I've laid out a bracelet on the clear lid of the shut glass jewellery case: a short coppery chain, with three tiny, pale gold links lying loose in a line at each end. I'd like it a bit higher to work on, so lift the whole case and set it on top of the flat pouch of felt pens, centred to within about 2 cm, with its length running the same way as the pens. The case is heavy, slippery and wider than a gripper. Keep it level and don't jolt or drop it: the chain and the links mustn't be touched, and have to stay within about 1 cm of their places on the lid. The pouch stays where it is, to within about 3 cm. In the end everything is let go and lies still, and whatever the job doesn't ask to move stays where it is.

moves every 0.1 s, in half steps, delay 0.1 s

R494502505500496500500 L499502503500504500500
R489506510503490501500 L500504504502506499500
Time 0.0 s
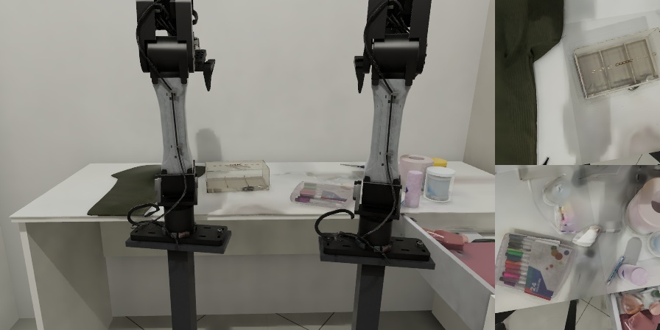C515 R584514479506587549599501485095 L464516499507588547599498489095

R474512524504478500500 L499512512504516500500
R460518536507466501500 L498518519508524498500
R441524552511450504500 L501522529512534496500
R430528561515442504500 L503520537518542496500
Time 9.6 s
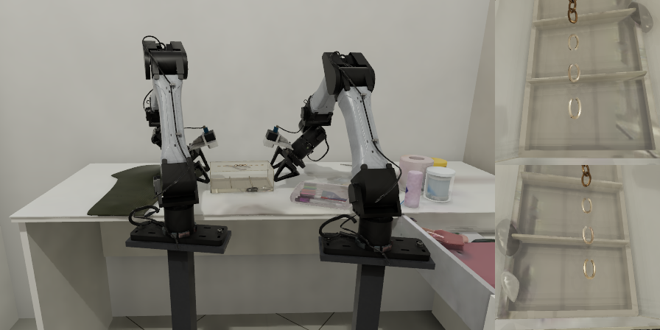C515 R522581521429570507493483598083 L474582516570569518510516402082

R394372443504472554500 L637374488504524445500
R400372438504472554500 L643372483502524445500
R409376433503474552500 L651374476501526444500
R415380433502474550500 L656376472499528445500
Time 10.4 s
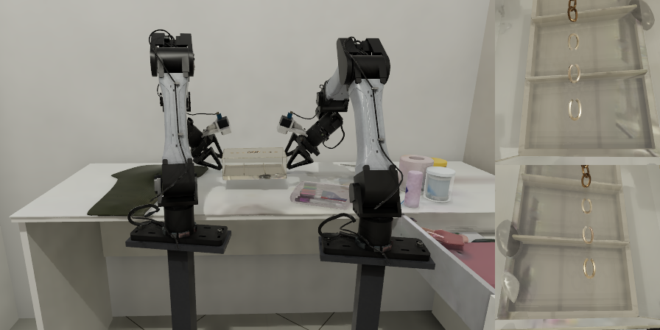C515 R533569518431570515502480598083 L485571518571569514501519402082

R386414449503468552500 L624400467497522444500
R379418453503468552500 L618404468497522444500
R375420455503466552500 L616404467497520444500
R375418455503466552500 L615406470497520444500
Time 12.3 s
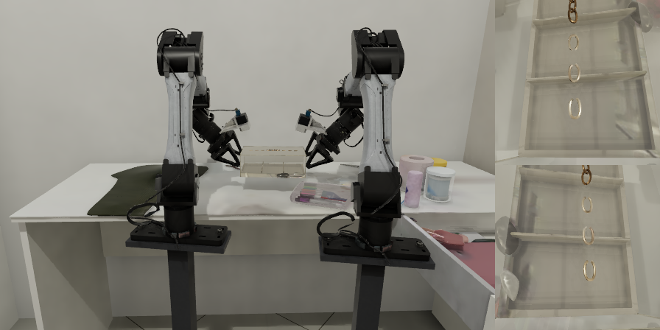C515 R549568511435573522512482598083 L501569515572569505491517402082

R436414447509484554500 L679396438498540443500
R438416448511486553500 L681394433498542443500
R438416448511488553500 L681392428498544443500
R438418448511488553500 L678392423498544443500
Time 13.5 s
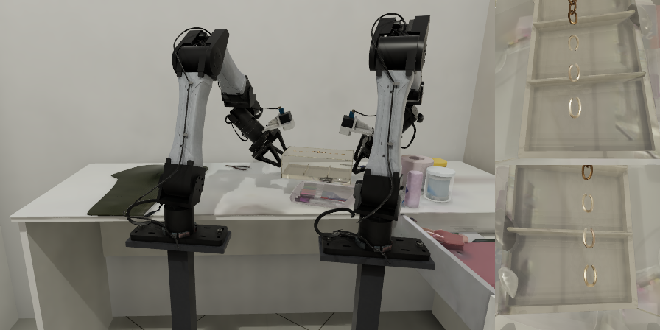C515 R579566489448579533532482593083 L532567504572568489470516406082

R412430466512494561500 L639410393490546445500
R405436471513494563500 L628424390488544448500
R401440475513494563500 L619438388486544449500
R391446483514492564500 L610444394486542449500
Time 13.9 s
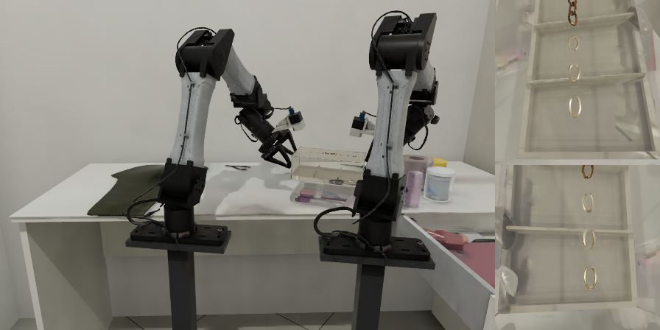C515 R584567483451580535536482591083 L538568500572568486467516407082

R388446491514492564500 L607442400486540449500
R387448502516492564500 L603438411488540448500
R388450509518490563500 L602436418488538448500
R389456510517490561500 L599444420489538450500
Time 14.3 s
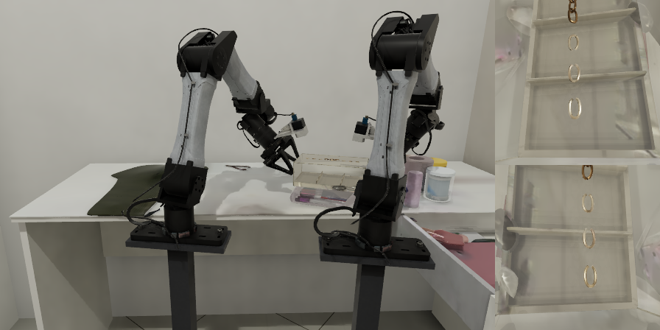C515 R584569480452580534537483591083 L539571497571569485466515407082

R390464508514490560500 L594458420486536453500
R390472503510490560500 L590472420484534459500
R394480501506490557500 L586484422483532461500
R394482503506492557500 L585486424483532461500
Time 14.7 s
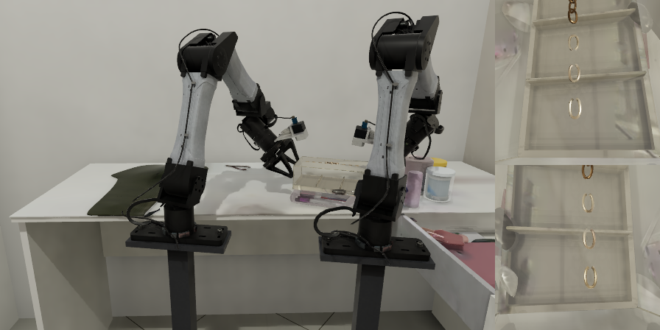C515 R584572479452581534537484592083 L538575497570570485466514407082

R398482506508492556500 L585482429483532461500
R400472509510492555500 L587468432484532459500
R397466509511492557500 L584468431484532459500
R397464509511492557500 L584468431484532459500
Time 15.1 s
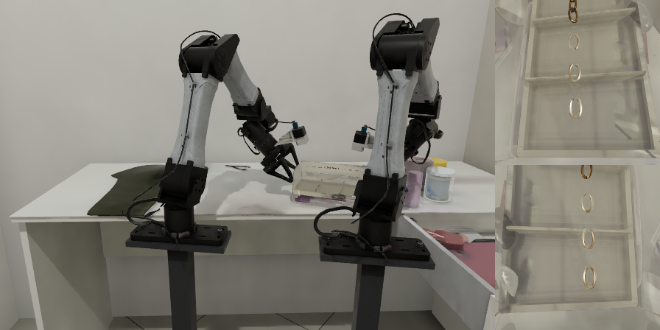C515 R584575479452581533537484592083 L538576496570570485466514407082

R397464509511492557500 L584468431484532459500
R397464509511492557500 L584468431484532459500
R397464509511492557500 L584468431484532459500
R397464509511492557500 L584468431485532461500
R397464509511492557500 L584468431484532459500
R415474509508492547500 L572474447488526466500
R433484509507494537500 L557480463491520473500
R463490507504498522500 L534490483495512485500
R492498506503500510500 L513500505499504494500
R505494502501502502500 L499498512502502499500
R521492498498504496500 L487496518504500504500
R530482494496504488500 L478486522506498513500
R537474489494504483500 L469476527512496519500
R534452483489504478500 L468450529513496522500
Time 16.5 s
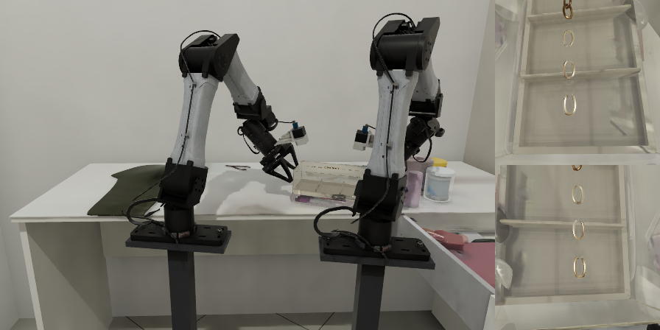C515 R587573479456583534537482591083 L537576496566573484465512407082

R530434479487506478500 L467428528516496523500
R522424480487506482500 L472416525514496520500
R512426479485506487500 L475418517512498519500
R502448477484506495500 L478442509506498517500
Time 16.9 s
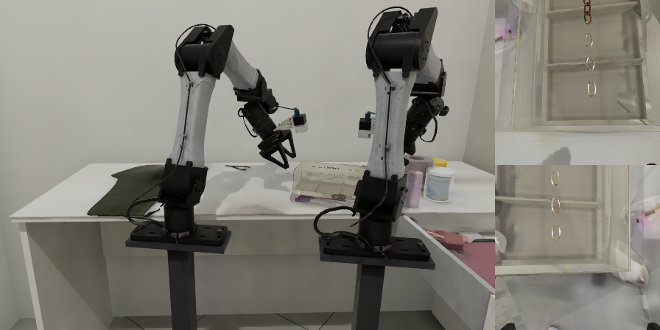C515 R593561479469589534536478591083 L534564500560580491466516407082

R497466477484504499500 L480460505503498514500
R492486479486504503500 L483480502501498511500
R493492486490502503500 L487488504503500505500
R495496489492502502500 L493490508
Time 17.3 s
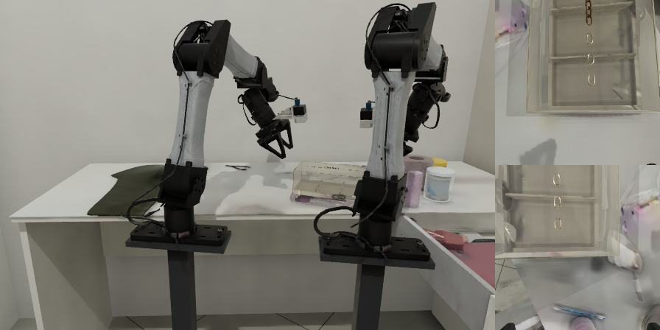C515 R593557477470590531537481591083 L531561499555583491466512407082

R496496493494502501500 L497488513507500501500
R496496496 L497486513507500501500
R496496497 L498486514506500499500
R498496496 L500486513506500499500
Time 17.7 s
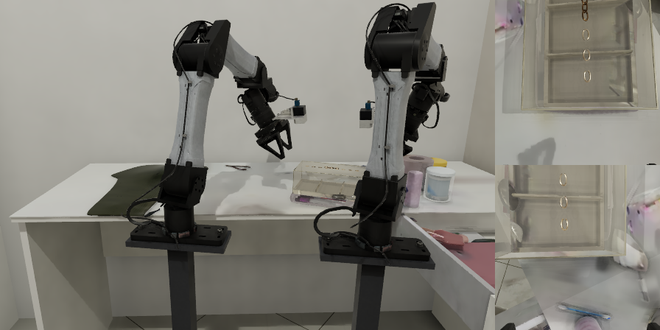C515 R592557476470591529537483591083 L531561499554584491466512407082

L502490508
L500496504
hold
hold
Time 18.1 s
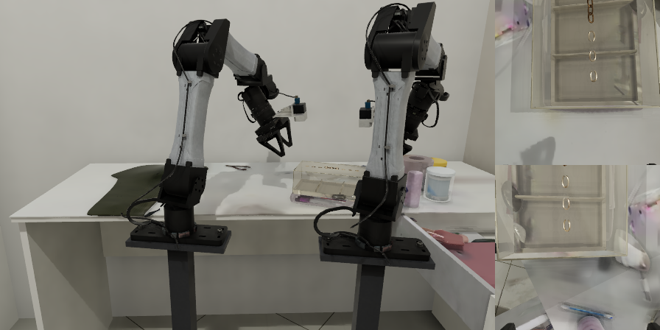C515 R592557476470591528538484591083 L531559500555583493465515407082

hold
hold
hold
hold
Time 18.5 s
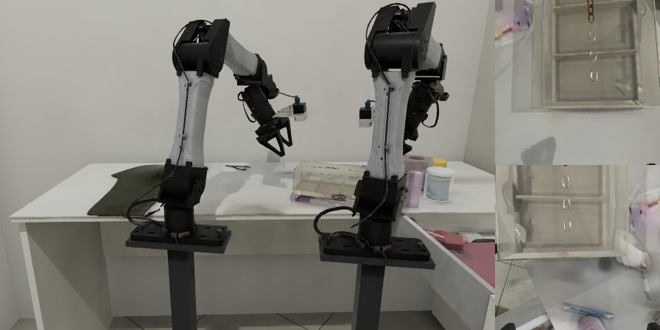C515 R592557476470591528538484591083 L531559500555583493465515407082

hold
hold
hold
hold
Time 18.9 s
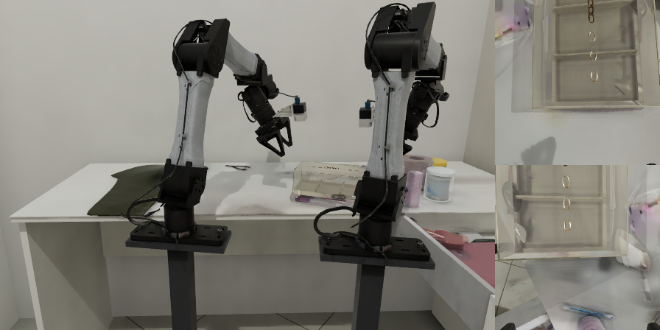C515 R592557476470591528538484591083 L531559500555583493465515407082

hold
hold
hold
hold
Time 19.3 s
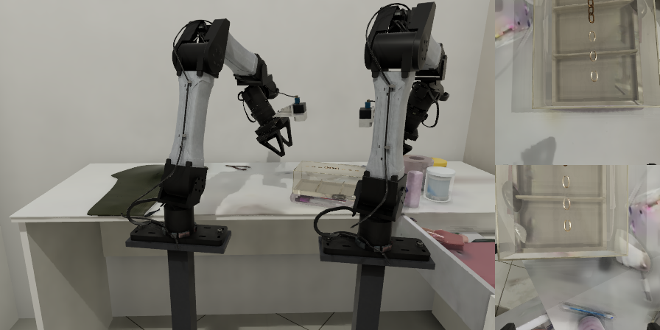C515 R592557476470591528538484591083 L531559500555583493465515407082

done
